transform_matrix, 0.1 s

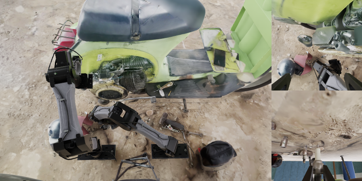R 220 81 94, 23 -60 -77, 94 35 0, 18. L 277 258 491, 47 1 -88, 3 -100 0, 92. Camera -155 8 1142, 51 -2 -86, -2 -100 2
right matrix: -0.267 0.936 0.228 0.220 0.719 0.351 -0.599 0.081 -0.641 0.004 -0.767 0.094; gripper: 0.018
left matrix: 0.884 0.031 0.467 0.277 0.027 -1.000 0.015 0.258 0.467 0.000 -0.884 0.491; gripper: 0.092

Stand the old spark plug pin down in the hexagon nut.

right matrix: -0.143 0.984 0.105 0.191 0.763 0.177 -0.622 0.071 -0.630 -0.009 -0.776 0.095; gripper: 0.000
left matrix: 0.884 0.031 0.467 0.277 0.027 -1.000 0.014 0.258 0.467 0.000 -0.884 0.491
